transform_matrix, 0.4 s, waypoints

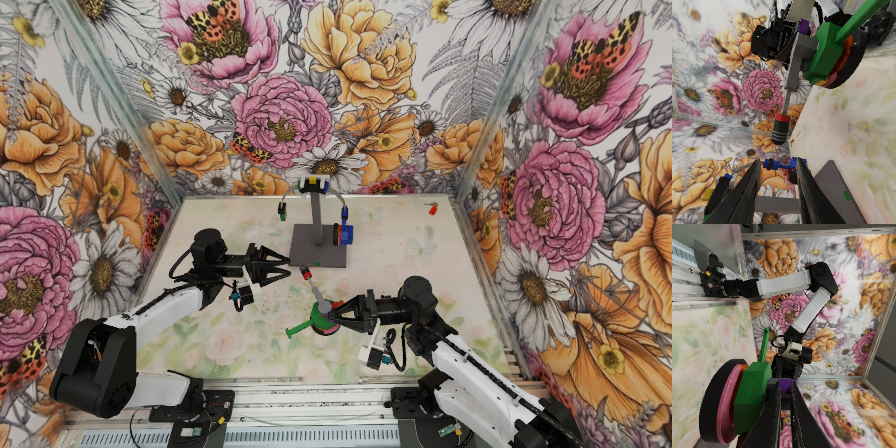R 127 -58 253, -8 100 -1, 2 1 100, 11. L 257 65 249, -1 -100 -5, -30 5 -95, 38. Camera -140 -58 887, 64 -1 -77, -1 -100 0
right matrix: -0.997 0.025 -0.075 0.127 -0.075 0.014 0.997 -0.058 0.026 1.000 -0.012 0.253; gripper: 0.011
left matrix: -0.954 -0.299 -0.011 0.257 -0.004 0.049 -0.999 0.065 0.299 -0.953 -0.049 0.249; gripper: 0.038

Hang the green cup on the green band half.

right matrix: -0.998 0.006 -0.056 0.130 -0.056 0.009 0.998 -0.059 0.007 1.000 -0.008 0.255; gripper: 0.000
left matrix: -0.537 -0.835 0.121 0.295 -0.192 -0.018 -0.981 0.102 0.821 -0.550 -0.151 0.247; gripper: 0.039
